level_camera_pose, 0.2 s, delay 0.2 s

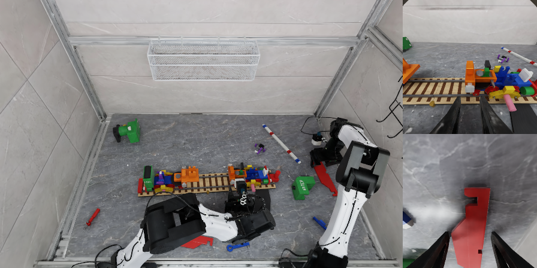R 542 874 550, 0 100 1, 99 0 10, 65. L 133 798 391, -6 26 96, 100 0 7, 31. Camera 888, 1 77 64, 100 -1 0
R635719388500600501599500510065 L533699348494526596600500507031

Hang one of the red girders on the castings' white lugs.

R635719387500600500599500510043 L533699348494525596600500507030
